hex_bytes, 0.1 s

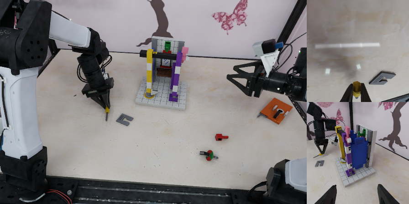R 261 344 498, -79 17 59, 60 1 80, 59. L -157 510 512, 26 94 -22, 97 -25 7, 14. Camera 543, 2 69 72, 100 -3 0

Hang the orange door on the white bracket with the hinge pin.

7E57F17FE7FA80281D5C58978FB73178592692DFFF
